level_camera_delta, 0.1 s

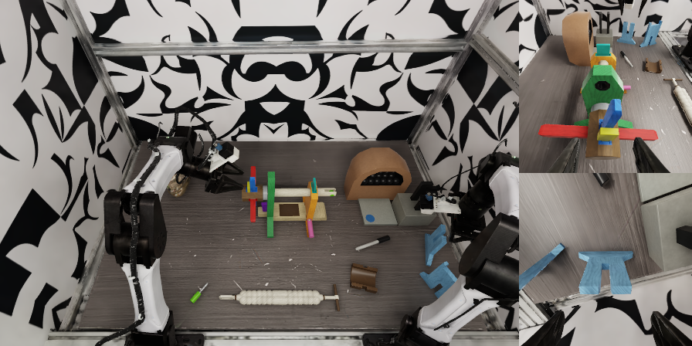R 532 730 403, 0 100 0, 32 0 95, 79. L -61 671 523, 91 42 1, 1 -1 -100, 49. Camera 882, 0 78 63, 100 0 0

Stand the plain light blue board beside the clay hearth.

R496522501500499499501 L505499501501500500501
